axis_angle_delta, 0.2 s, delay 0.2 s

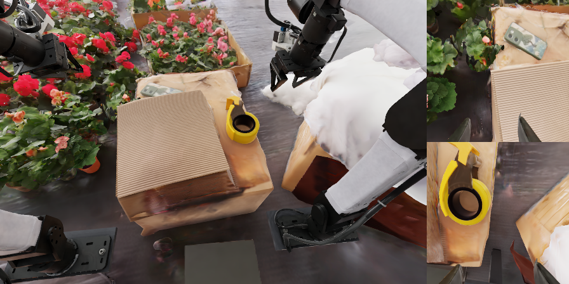R 327 -257 461, 15 3 -99, 19 -98 0, 63. L 381 292 480, 53 -22 -82, -1 -97 26, 43. Camera -77 -1 790, 57 -11 -82, -11 -99 5

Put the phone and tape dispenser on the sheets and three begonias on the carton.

right position: 2.1 3.1 -4.9; rotation: -0.17 0.89 0.42 5.6; gripper: 5.8
left position: 4.6 -4.3 -3.8; rotation: -1.00 0.03 0.06 11.6; gripper: 2.9
